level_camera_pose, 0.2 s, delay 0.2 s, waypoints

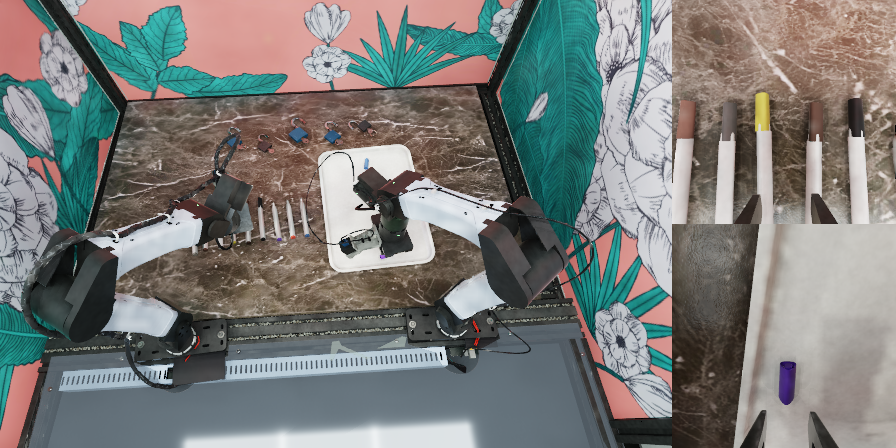R 110 838 376, 1 100 0, -28 1 96, 25. L -268 835 460, -11 84 53, 98 -1 21, 30. Camera 888, -2 88 47, 100 2 0
R527709344501600500472501596025 L433709365489584553598499521030

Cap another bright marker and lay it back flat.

R527709344500600500471500596026 L447707362488585551598501522030
